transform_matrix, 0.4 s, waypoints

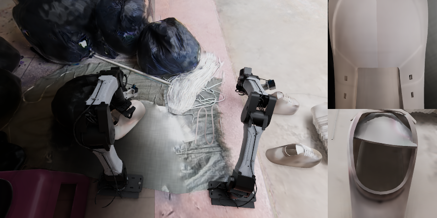R 502 -482 43, -2 -85 -53, -100 -1 4, 94. L 315 283 103, -4 -1 -100, -55 -83 3, 94. Camera -110 49 844, 53 3 -85, 8 -100 1
right matrix: 0.036 -0.999 -0.016 0.502 -0.528 -0.005 -0.849 -0.482 0.848 0.040 -0.528 0.043; gripper: 0.094
left matrix: 0.833 -0.552 -0.037 0.315 -0.552 -0.833 -0.013 0.283 -0.024 0.032 -0.999 0.103; gripper: 0.094

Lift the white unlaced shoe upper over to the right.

right matrix: 0.019 -1.000 -0.015 0.502 -0.508 0.003 -0.861 -0.456 0.861 0.024 -0.508 0.077; gripper: 0.095
left matrix: 0.837 -0.547 -0.012 0.321 -0.547 -0.837 0.001 0.286 -0.010 0.006 -1.000 0.095; gripper: 0.091
